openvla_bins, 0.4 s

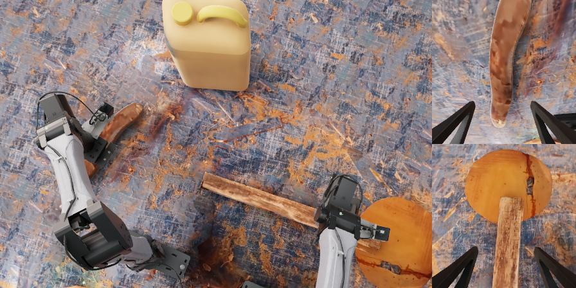R 346 217 1029, 53 28 80, -25 95 -17, 92. L -329 6 1059, 0 11 99, 86 50 -6, 92. Camera 1137, 0 -13 -99

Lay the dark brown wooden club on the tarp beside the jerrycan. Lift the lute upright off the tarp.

128 127 129 129 128 129 255 128 128 128 128 128 128 255
